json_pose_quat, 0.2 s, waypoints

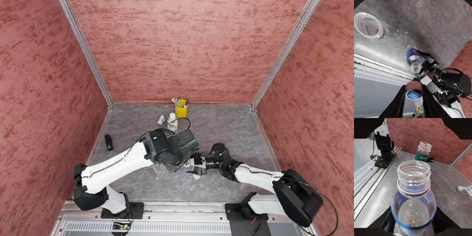R 187 -14 128, 5 94 -34, 96 5 26, 58. L 146 26 269, 25 -27 -93, 56 -74 37, 29. Camera -118 51 875, 64 -1 -77, 1 -100 2
{"right": {"position": [0.187, -0.014, 0.128], "rotation": [0.333, -0.507, -0.643, -0.468], "gripper": 0.058}, "left": {"position": [0.146, 0.026, 0.269], "rotation": [0.172, 0.930, 0.315, 0.075], "gripper": 0.029}}

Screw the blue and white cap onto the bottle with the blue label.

{"right": {"position": [0.191, -0.018, 0.120], "rotation": [0.329, -0.526, -0.638, -0.456], "gripper": 0.020}, "left": {"position": [0.147, 0.026, 0.270], "rotation": [0.173, 0.931, 0.313, 0.077], "gripper": 0.000}}
